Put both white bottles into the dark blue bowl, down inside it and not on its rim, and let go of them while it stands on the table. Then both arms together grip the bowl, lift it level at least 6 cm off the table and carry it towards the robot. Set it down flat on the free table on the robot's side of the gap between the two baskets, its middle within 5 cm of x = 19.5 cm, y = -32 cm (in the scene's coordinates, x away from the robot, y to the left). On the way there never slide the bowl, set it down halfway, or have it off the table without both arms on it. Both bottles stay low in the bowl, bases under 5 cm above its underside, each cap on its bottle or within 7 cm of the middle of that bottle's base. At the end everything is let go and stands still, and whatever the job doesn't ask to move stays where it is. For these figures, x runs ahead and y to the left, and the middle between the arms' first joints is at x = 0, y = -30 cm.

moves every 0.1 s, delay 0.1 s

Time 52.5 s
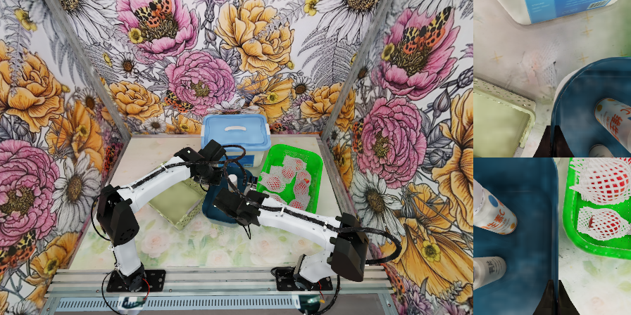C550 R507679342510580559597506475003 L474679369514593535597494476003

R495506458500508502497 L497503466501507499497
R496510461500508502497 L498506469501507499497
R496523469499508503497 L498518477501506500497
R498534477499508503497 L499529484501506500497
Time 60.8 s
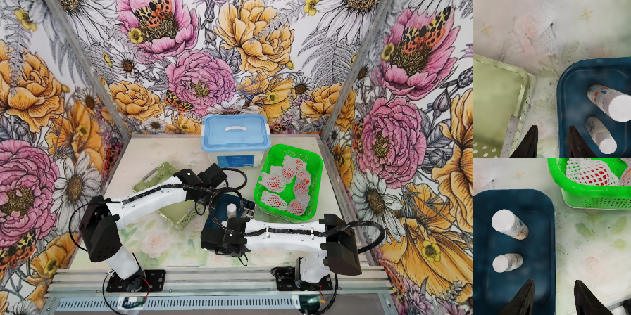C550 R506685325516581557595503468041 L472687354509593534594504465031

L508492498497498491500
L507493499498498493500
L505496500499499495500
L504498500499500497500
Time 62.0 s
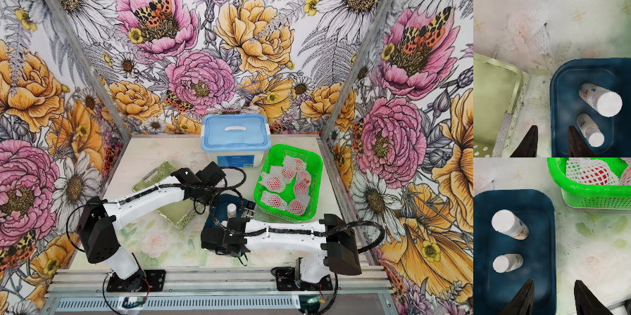C550 R506685325516581557594504467041 L473685353514594532594497467031

L502499501
L501499501
hold
hold
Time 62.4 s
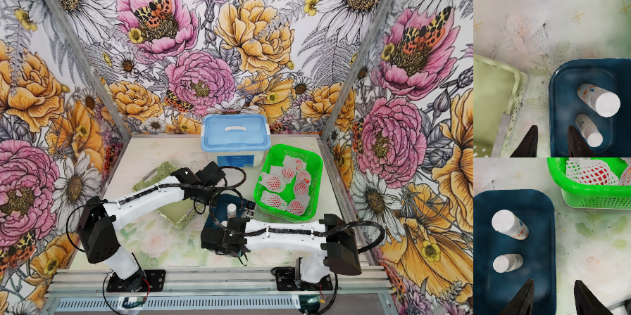C550 R506685325516581557594504467041 L474685354515594532594496467031

hold
hold
hold
hold
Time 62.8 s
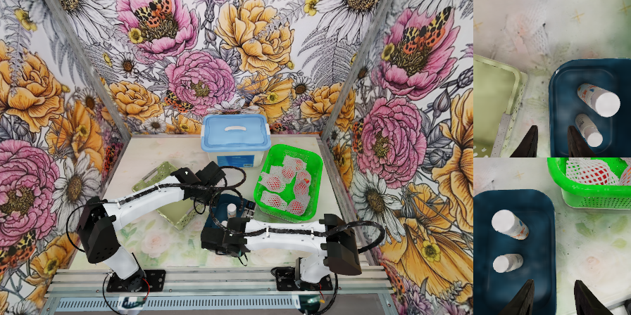C550 R506685325516581557594504467041 L474685354515594532594496467031

done
